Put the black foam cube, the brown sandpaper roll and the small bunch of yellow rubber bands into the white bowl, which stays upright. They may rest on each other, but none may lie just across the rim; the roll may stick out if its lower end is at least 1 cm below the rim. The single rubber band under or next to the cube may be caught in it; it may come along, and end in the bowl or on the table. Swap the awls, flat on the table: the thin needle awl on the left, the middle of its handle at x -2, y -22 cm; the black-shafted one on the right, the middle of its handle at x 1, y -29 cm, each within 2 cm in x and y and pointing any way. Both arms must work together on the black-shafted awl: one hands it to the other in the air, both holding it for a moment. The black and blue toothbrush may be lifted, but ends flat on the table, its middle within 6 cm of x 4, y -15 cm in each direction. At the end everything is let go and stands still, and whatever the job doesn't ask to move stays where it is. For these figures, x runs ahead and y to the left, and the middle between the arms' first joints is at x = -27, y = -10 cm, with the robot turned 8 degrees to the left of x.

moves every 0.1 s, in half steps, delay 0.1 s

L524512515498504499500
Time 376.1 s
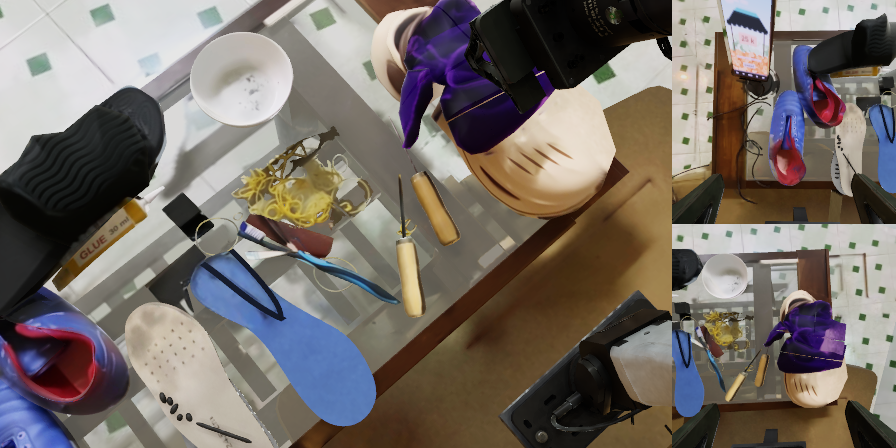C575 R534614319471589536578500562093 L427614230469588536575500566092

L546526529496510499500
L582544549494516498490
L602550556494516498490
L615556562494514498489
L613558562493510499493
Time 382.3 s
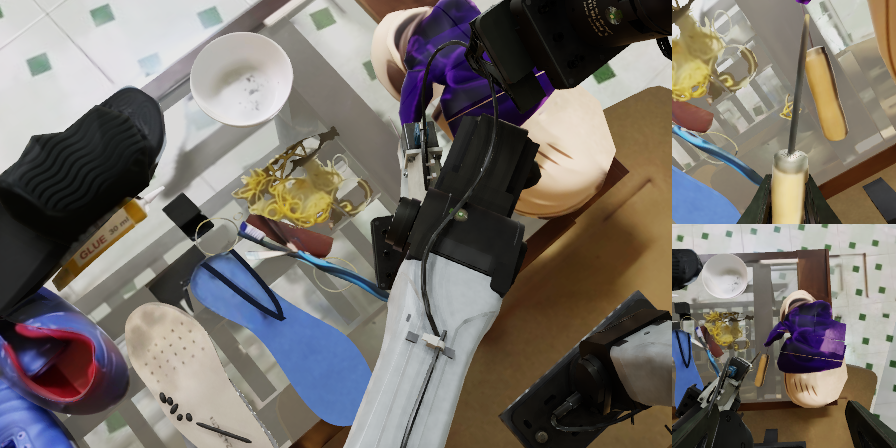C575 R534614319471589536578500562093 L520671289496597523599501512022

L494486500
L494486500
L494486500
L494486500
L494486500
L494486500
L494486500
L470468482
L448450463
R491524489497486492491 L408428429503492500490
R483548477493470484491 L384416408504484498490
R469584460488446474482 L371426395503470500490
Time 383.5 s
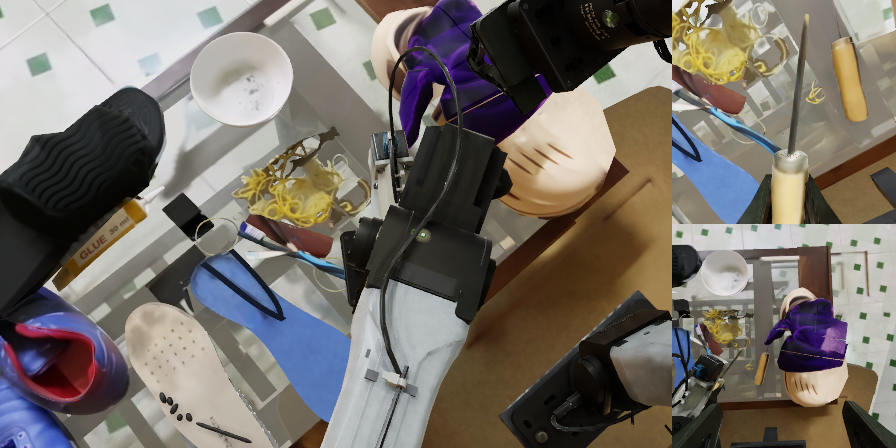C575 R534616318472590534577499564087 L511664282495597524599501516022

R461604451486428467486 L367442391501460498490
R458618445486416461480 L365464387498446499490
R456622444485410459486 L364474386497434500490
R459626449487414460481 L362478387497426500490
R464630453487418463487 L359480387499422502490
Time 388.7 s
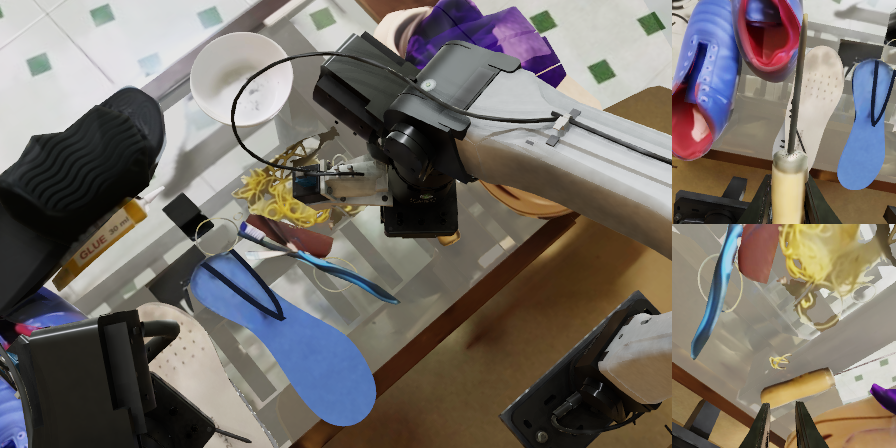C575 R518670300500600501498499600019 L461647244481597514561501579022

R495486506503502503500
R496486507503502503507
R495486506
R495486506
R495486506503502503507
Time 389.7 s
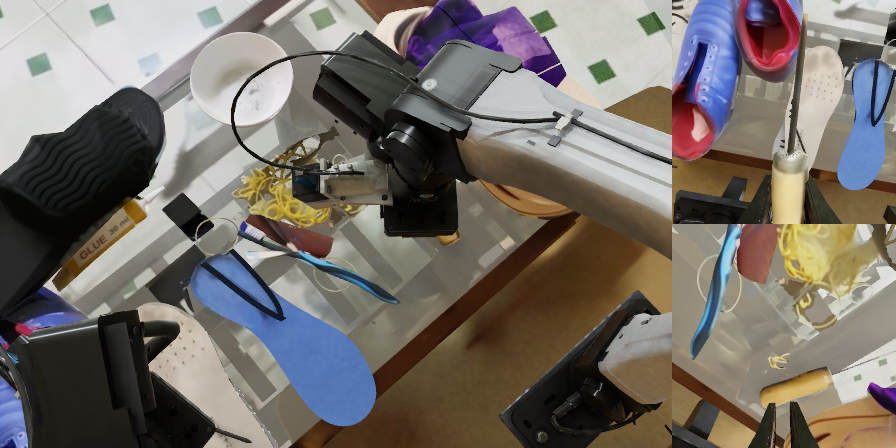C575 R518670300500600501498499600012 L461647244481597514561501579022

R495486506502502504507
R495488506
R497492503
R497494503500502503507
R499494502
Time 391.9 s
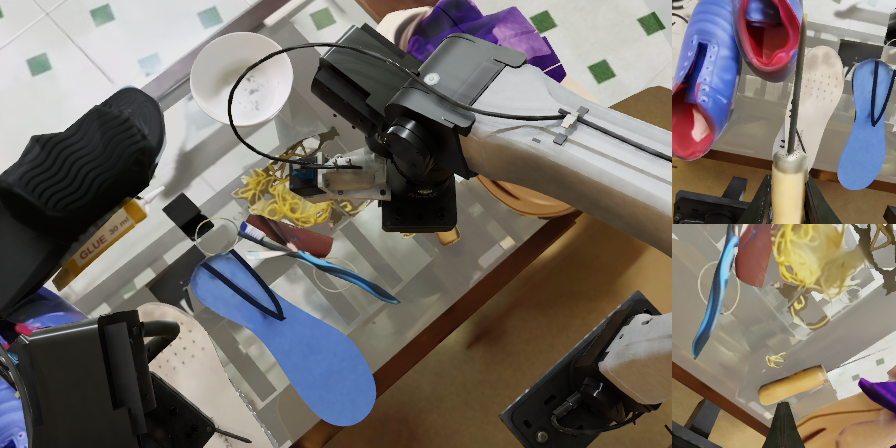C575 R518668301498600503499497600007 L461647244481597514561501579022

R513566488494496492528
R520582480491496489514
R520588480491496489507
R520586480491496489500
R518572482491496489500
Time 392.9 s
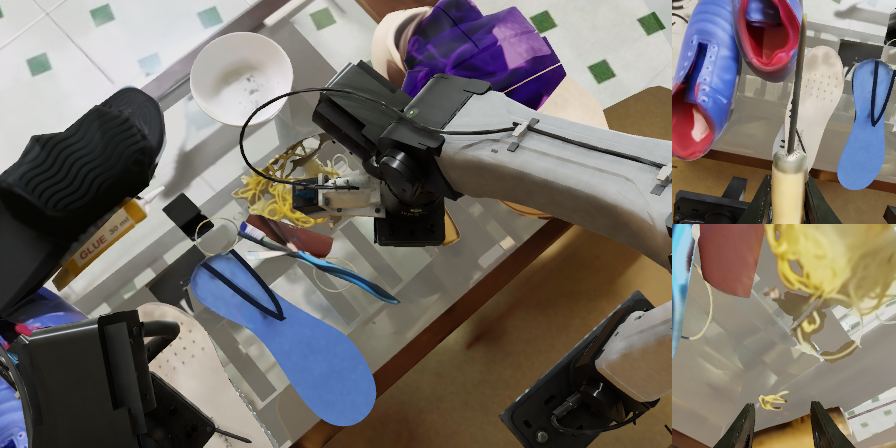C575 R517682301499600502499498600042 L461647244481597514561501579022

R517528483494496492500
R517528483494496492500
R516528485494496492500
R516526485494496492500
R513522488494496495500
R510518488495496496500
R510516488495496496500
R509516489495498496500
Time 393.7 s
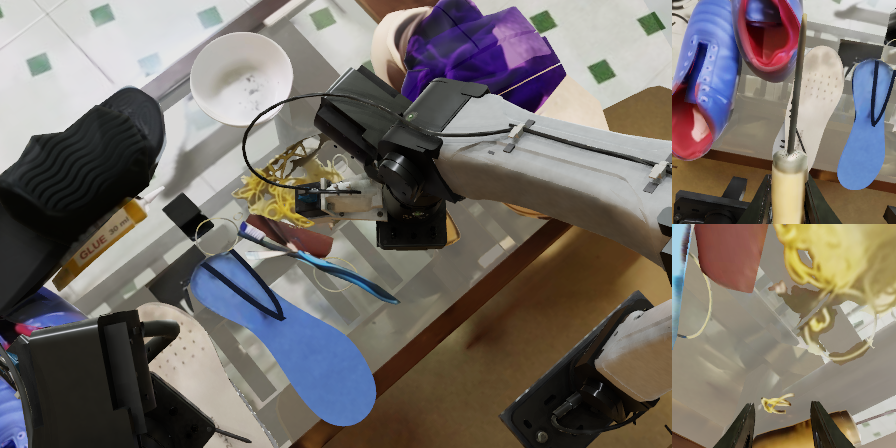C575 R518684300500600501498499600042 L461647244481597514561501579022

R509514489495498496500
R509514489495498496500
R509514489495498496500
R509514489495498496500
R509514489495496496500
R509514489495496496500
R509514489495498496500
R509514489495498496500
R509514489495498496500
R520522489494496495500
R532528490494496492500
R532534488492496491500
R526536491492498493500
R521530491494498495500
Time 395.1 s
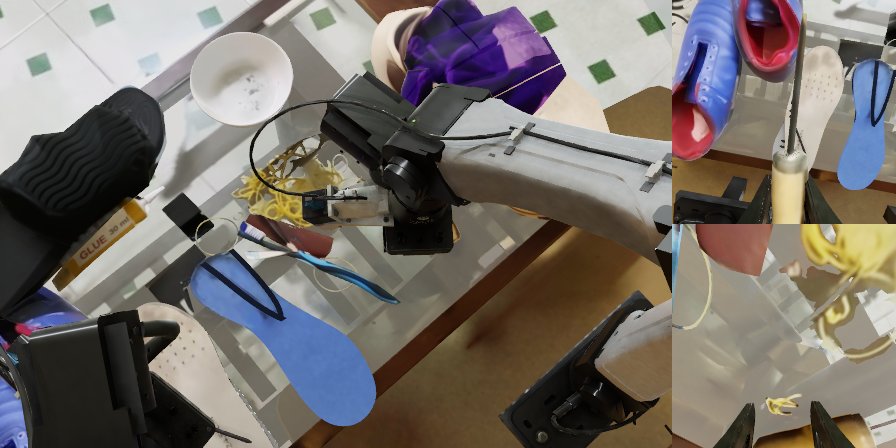C575 R520686299502600500497500600042 L461647244481597514561501579022

R521526491494498495500
R519526490494500495500
R519526490494500495500
R519526490494500495500
R519526490494500495500
R521526491494500495500
R519526490494500495500
R519526490494500495500
R520526489494500492500
R520526489494500492500
R519526490495500493500
R519524490495500493500
R522526490495500493495
R522526490495500493495
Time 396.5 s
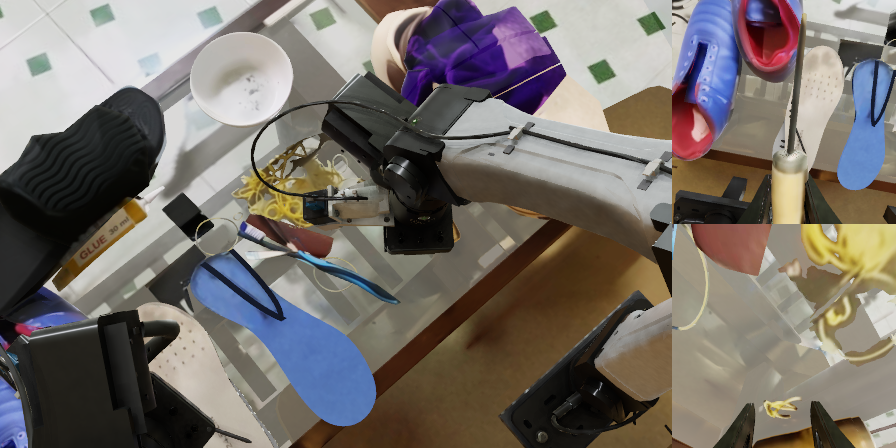C575 R520686299501600500496500600041 L461647244481597514561501579022

R522526490494500492494
R522526490494500492494
R522526490494500492494
R522524490494500492494
R522526490494500492494
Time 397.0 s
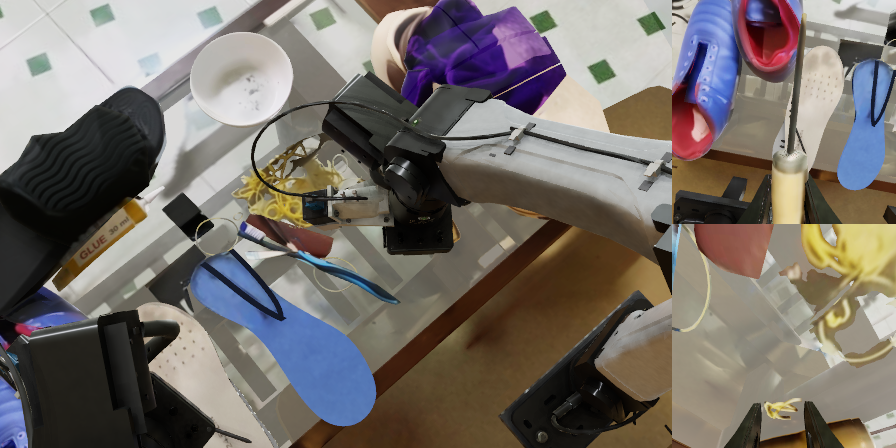C575 R520686299500600500496500600032 L461647244481597514561501579022

R523526491494500492494
R523524491494500492494
R523524491495500490494
R522526490495500490494
R522526490495500490494
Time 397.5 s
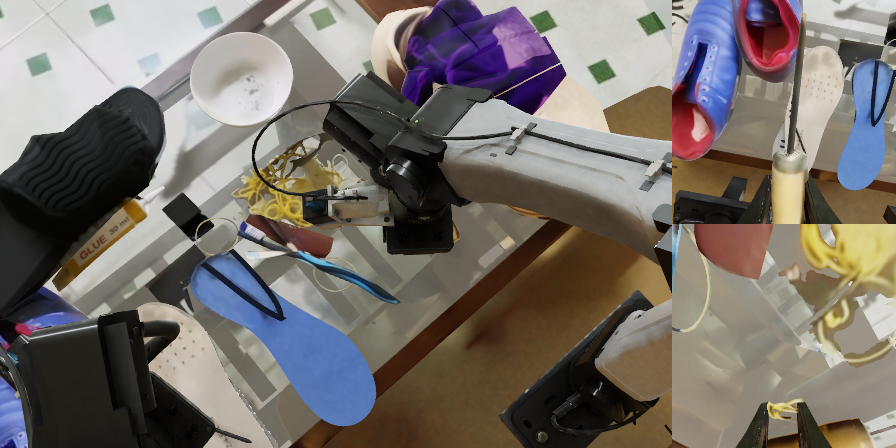C575 R520686299500600500496500600022 L461647244481597514561501579022

R523526491495500490494
R523524491495500490494
R523524491495500490495
R523524491495500490495
R518502492495500490507
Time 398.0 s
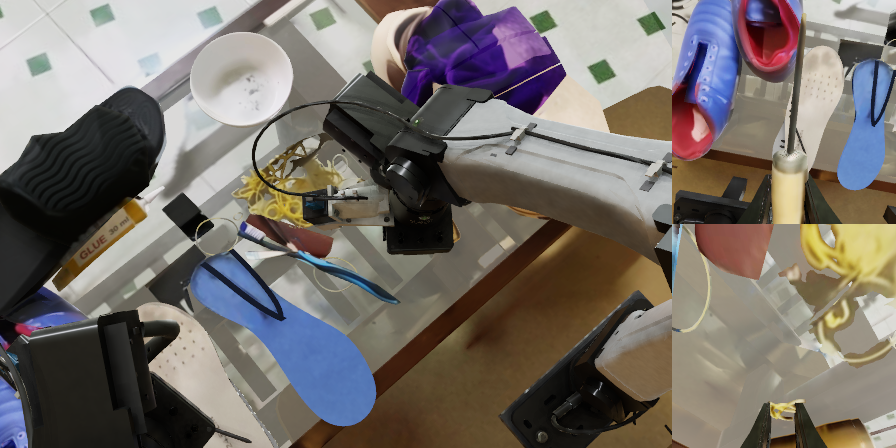C575 R520686299500600500496500600019 L461647244481597514561501579022

R514478493497500492500
R503444500
R483414514505500504500
R465402525511500512500
R466404524512502513500
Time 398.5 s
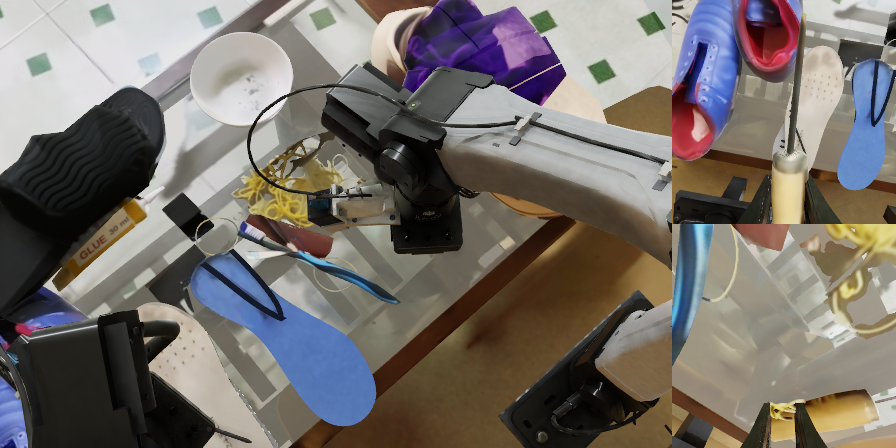C575 R522679298506600495496505600019 L461647244481597514561501579022

R476434516509502511500
R481462513508502509500
R489478507506500505500
R490480505505500504500
R490480505505500504500
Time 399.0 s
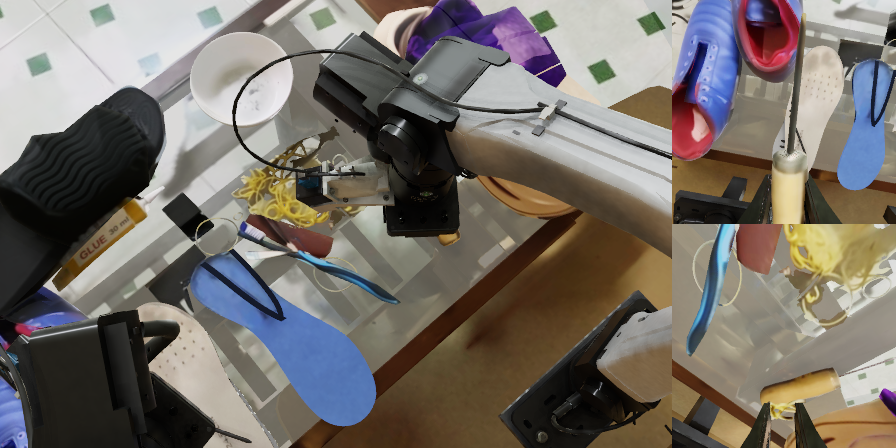C575 R520672300503600498497502600019 L461647244481597514561501579022

R489480507506500505500
R489480507506500505500
R489480507506500505500
R489480507506500505500
R489480507506500505500
R489480507506500505500
R490482505505500504500
R495488503
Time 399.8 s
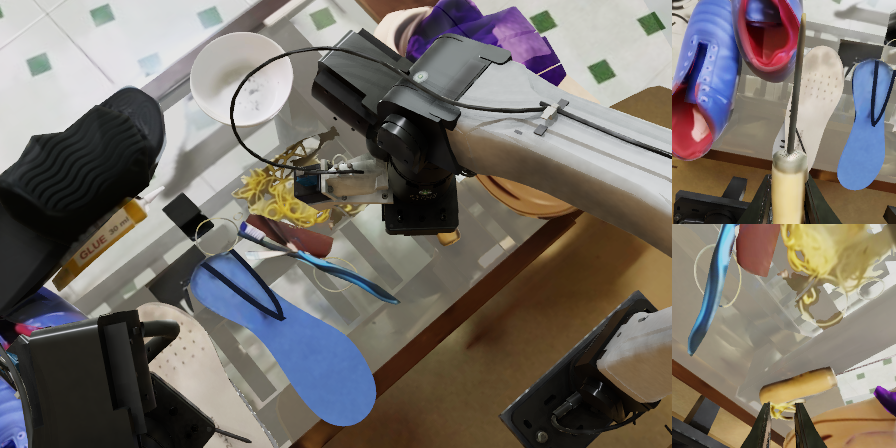C575 R519670300502600499497501600019 L461647244481597514561501579022

R497494503
hold
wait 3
R472502523502502501500
R444508547502504504500
R409506569500508506500
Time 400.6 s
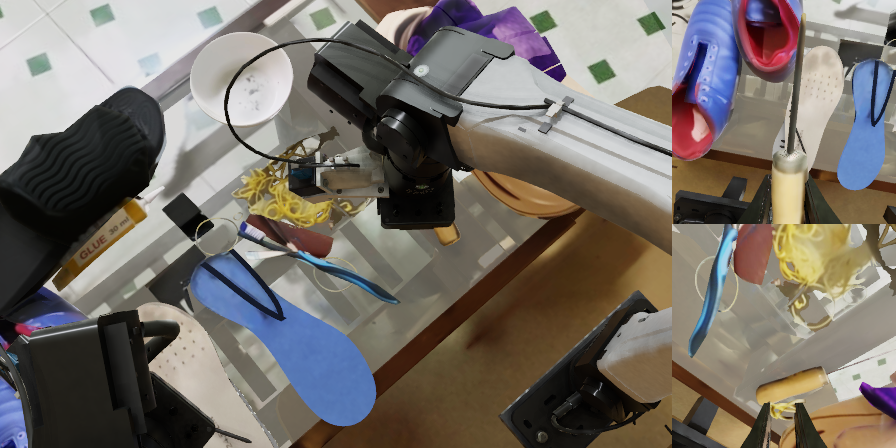C575 R516668303500600501497499600019 L461647244481597514561501579022

R393508579498510506500
R378500593502512510500
R373498596502512513500
R374502595502512513500
R373506596502512513500
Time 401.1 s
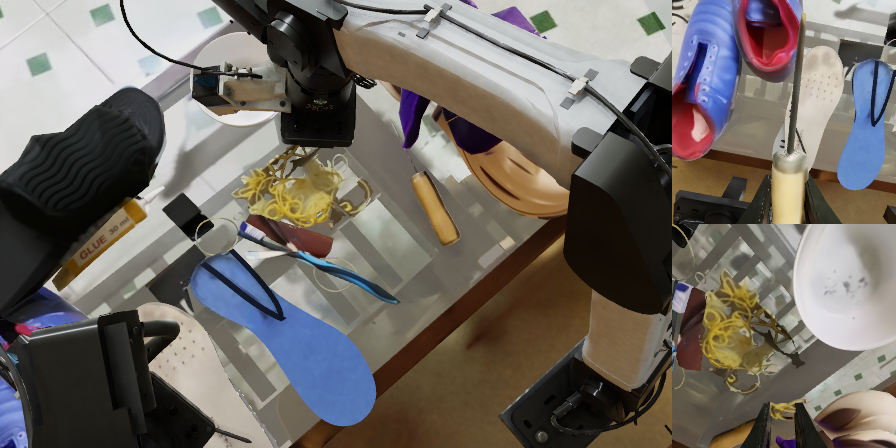C575 R492664323492599508503492600019 L461647244481597514561501579022

R393540579496510505500
R411574564492508501500
R446610535485506493500
R470628516484504488500
R494622495484502488500
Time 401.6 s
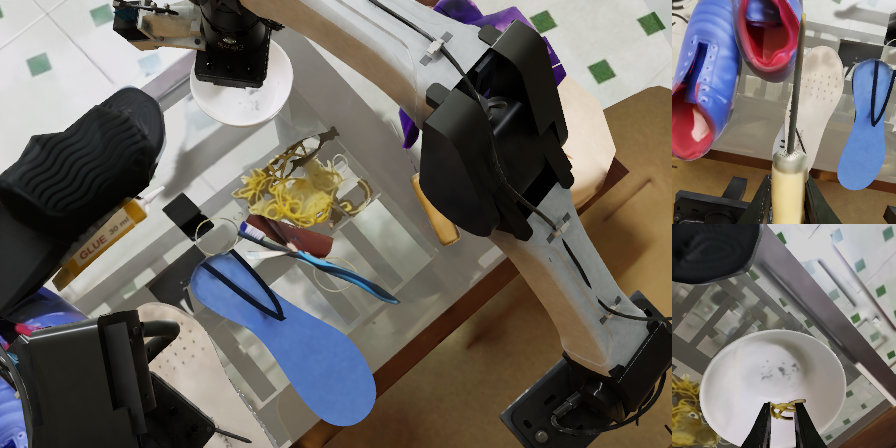C575 R472671339490599510509491599019 L461647244481597514561501579022

R509610484484500488500
R511582481487500491500
R513566479487500491500
R506532490493500496500
R501506498498500499500
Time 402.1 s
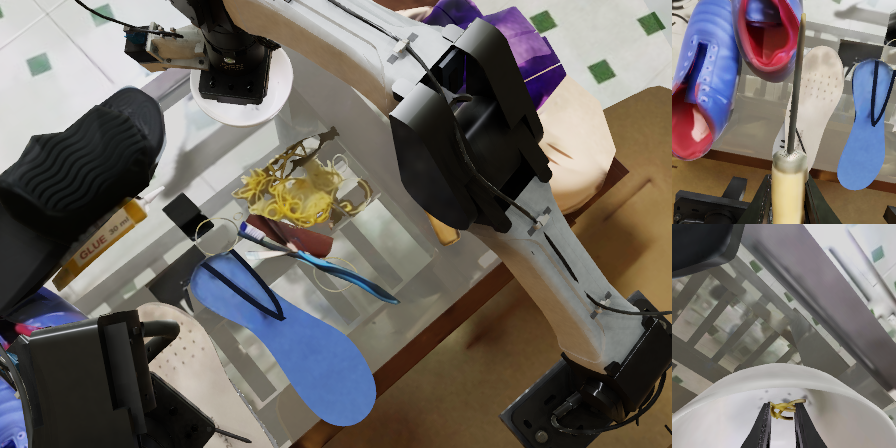C575 R472681339493600507509494599019 L461647244481597514561501579022

R501506498
R501508498
R498508499
R500508500
R500508500
R500508500
R501510498
R500510497
R503510497
R503510497
R503510497
R503510497
R503510497
R503510497498500499514
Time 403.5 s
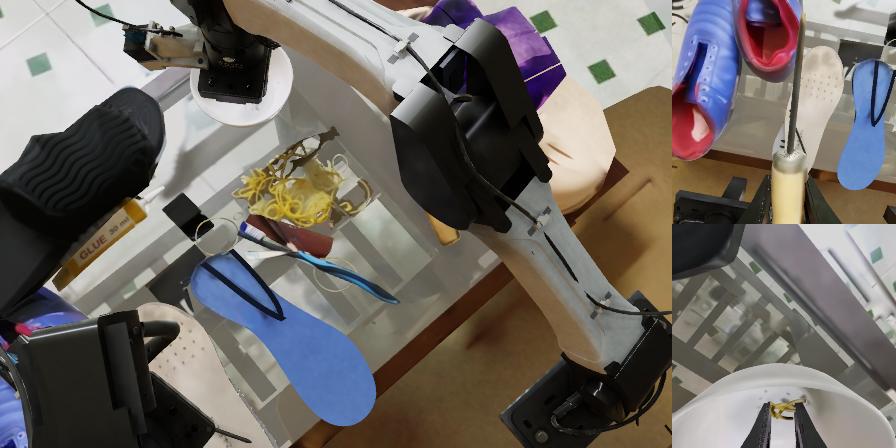C575 R472680340493600507509494599019 L461647244481597514561501579022

R503510497498500499512
R503510497497500497506
R503510497
R501510498
R500512500
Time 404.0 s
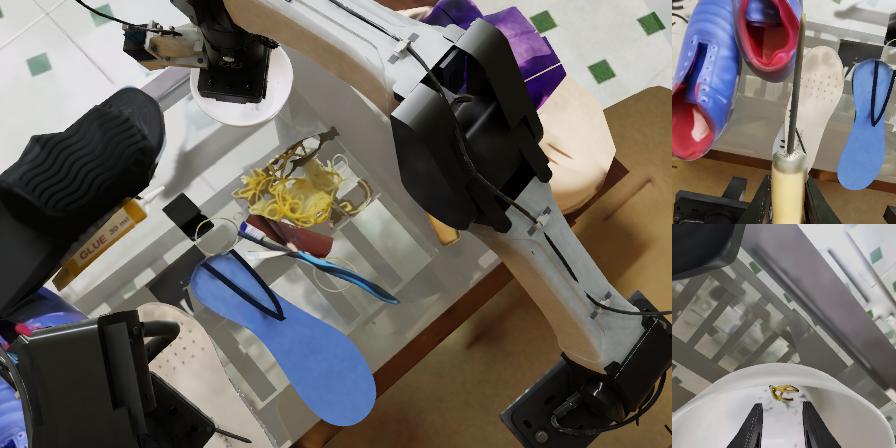C575 R472680340493599507509494599031 L461647244481597514561501579022

R501484498502500504500
R503454497506500508500
R513408490510500513500
R519364490516500519500
R558384466508502509500
R599428440495504496500
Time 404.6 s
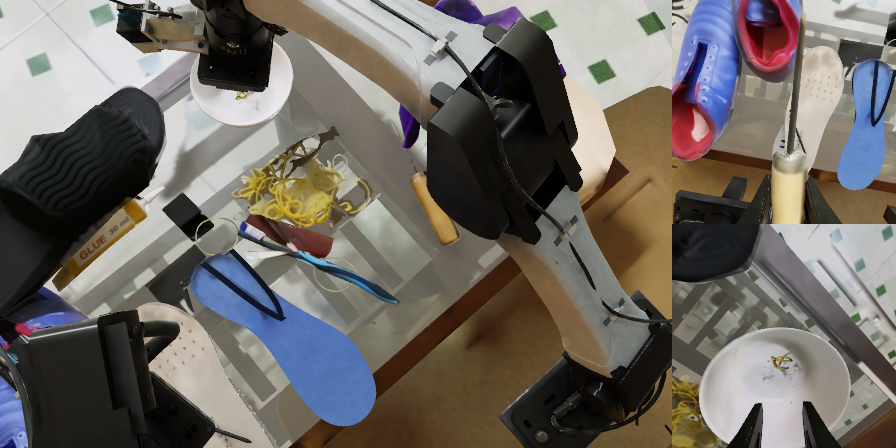C575 R474666338487598512510489599031 L461647244481597514561501579022

R575488404484524500506
R531522381481546513506
R469532373484568531510
R428528359483578544507
R412532369485586548510
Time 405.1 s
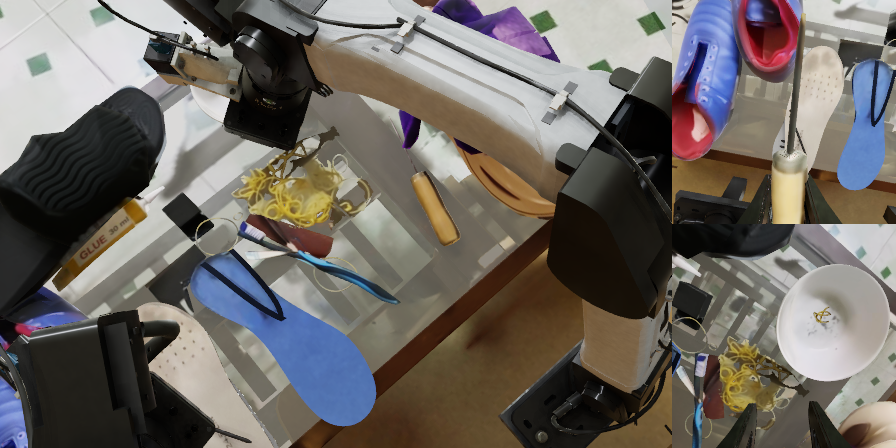C575 R479661319478596515530492595040 L461647244481597514561501579022

R417544382481590547507
R442564426482576530505
R468576467485558514500
R493562499490540502500
R511560509492524493500
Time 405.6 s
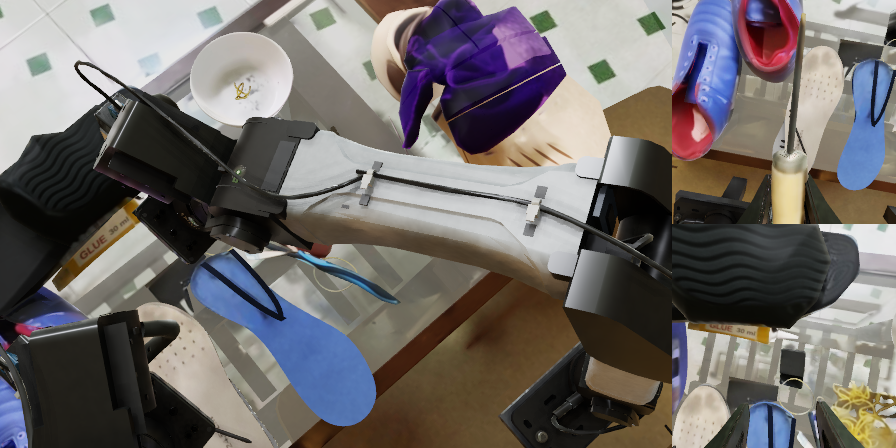C575 R460665299457587522563512576050 L461647244481597514561501579022

R516548506495514490500
R512534505498508493500
R512534505500504494500
R512534505500504494500
R513534503499502492500
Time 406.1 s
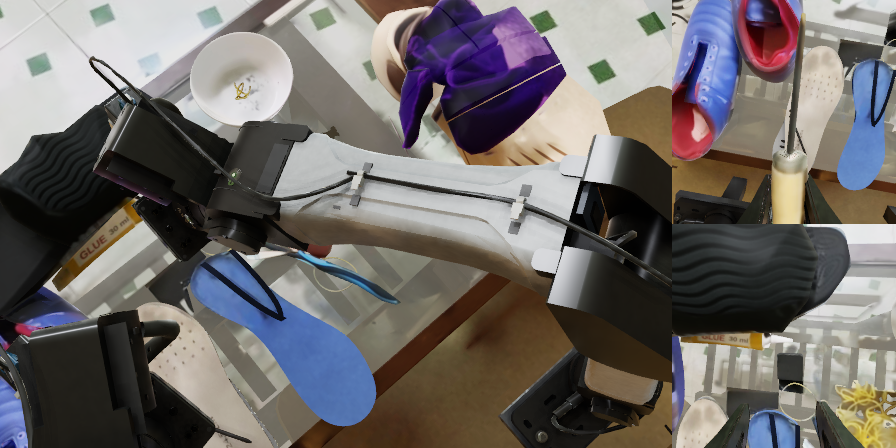C575 R460667300457587523569514571050 L461647244481597514561501579022

R514536502499502492500
R514534502499502492500
R514534502499502492500
R514534502499502492500
R514534502499502492500
R514534502499502492500
R511530502498502493500
R507524504500502494500
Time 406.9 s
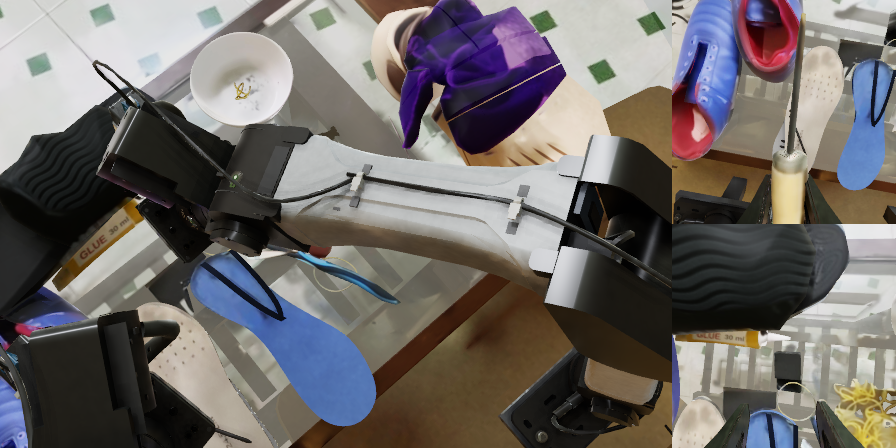C575 R461668300459588524569513571050 L461647244481597514561501579022

R506516502
R503512503
R503510503
R502508501
R502510501
R502510501
R502510501
R502510501
R502510501
R503508503
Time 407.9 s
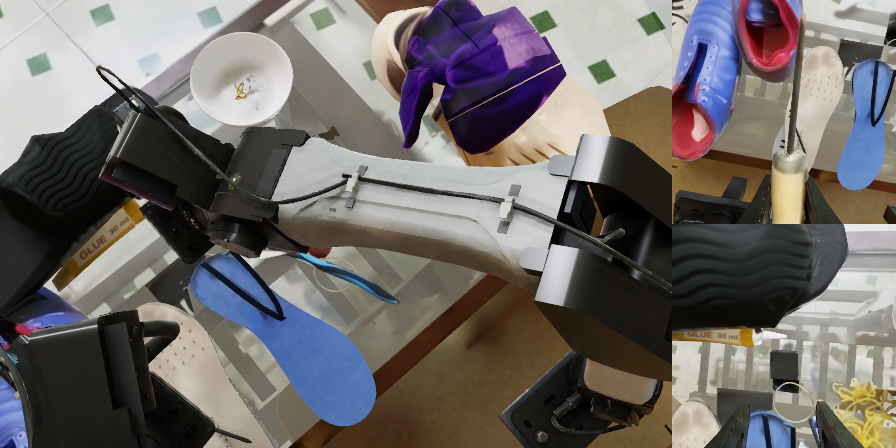C575 R461670300460589524570512571050 L461647244481597514561501579022

R502506501
hold
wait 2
R493526505498500499500
R486552507498500496500
R479558519498502496500
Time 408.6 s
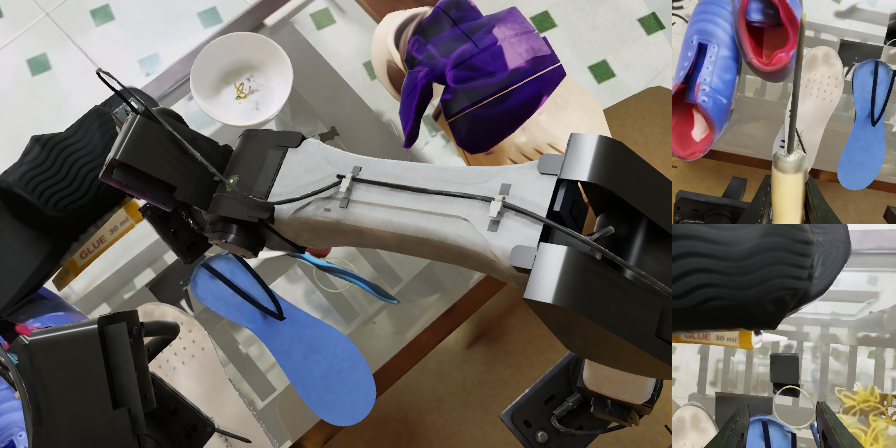C575 R460672301460588524570512571050 L461647244481597514561501579022

R474550530500504500500
R473526532502502504500
R475508529505498504500
R473496522505496507500
R470492519505496507500
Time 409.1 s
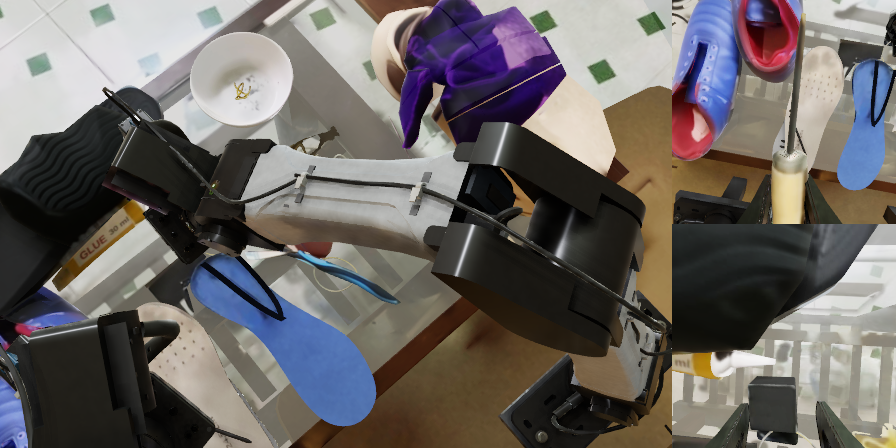C575 R458685303463590523571511570050 L461647244481597514561501579022

R479492516503496505495
R485492514503498503495
R488492511502498501494
R489492509500498503494
R489490509500498503494
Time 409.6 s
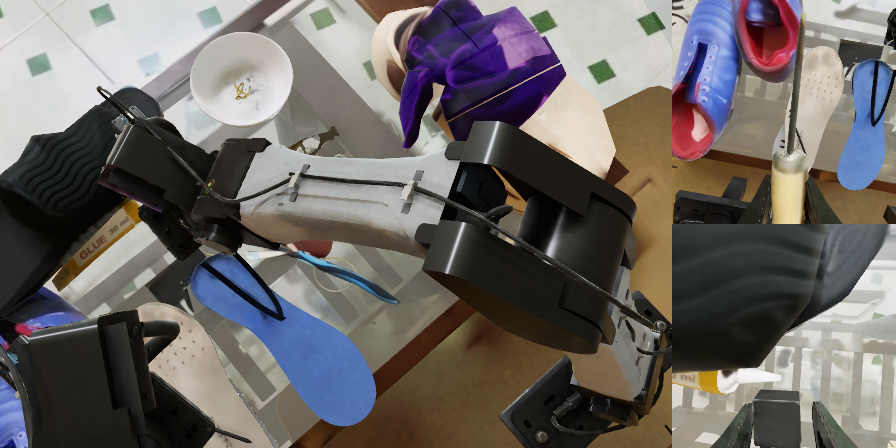C575 R456685304462589525570511570043 L461647244481597514561501579022

R491490508500498503494
R489490507500498503494
R489490507500498503494
R489490507500498503494
R489490507500498503494
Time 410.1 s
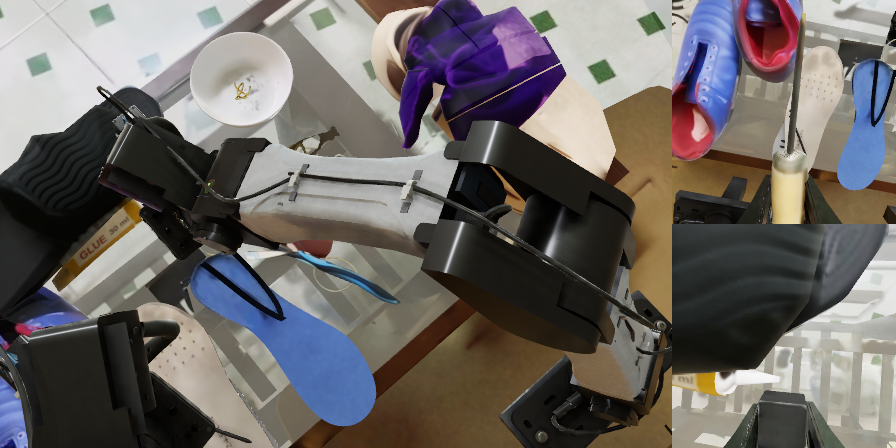C575 R456685305462589525571510570032 L461647244481597514561501579022

R489490507500498503494
R489490507500498503494
R490490505500498503494
R495490503500498503494
R496492502499498502494
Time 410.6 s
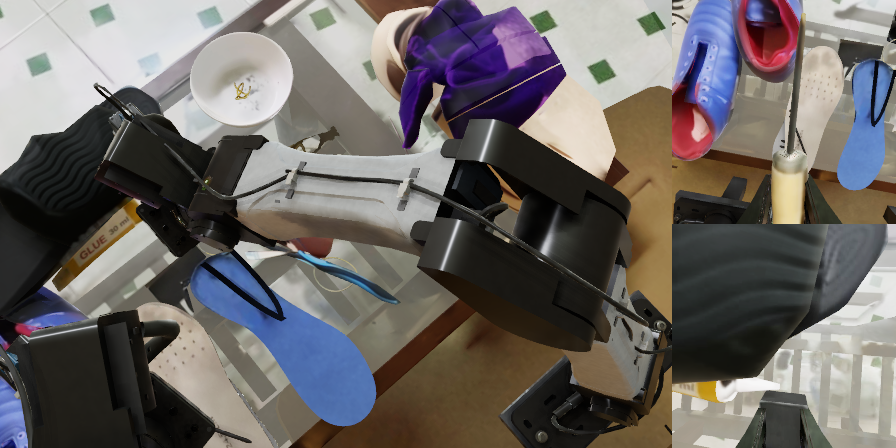C575 R456685305462589525570510570023 L461647244481597514561501579022

R494492500499498502495
R494490500500498503495
R497444500500498506507
R501396498502498507500
R496364499502498510500
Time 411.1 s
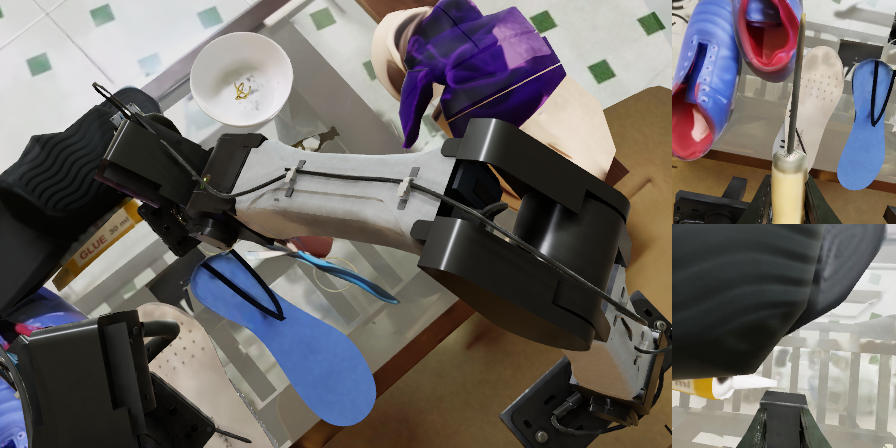C575 R457685305465591524571509570022 L461647244481597514561501579022

R485336505506498518500
R479364506506498521500
R486410504506498518500
R496456499502500510500
R501476496
